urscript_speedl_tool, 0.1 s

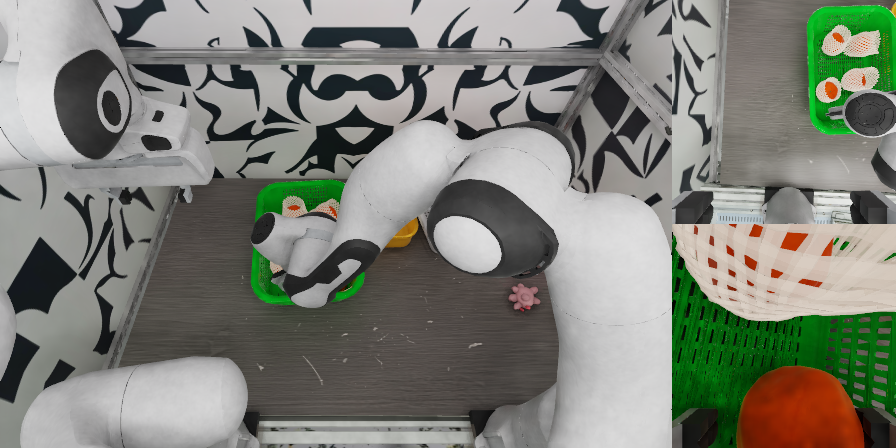R -9 813 461, 46 88 10, 86 -47 20, 78. L -274 413 378, 0 100 0, 100 0 5, 78. Camera 858, 0 79 62, 100 -1 0

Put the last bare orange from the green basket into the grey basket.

speedl(in_tool([0.000, 0.000, 0.000, 0.00, 0.00, 0.00]), a=5) # right
rq_move(0) # right
speedl(in_tool([0.000, 0.000, 0.000, 0.00, 0.00, 0.00]), a=5) # left
rq_move(0) # left
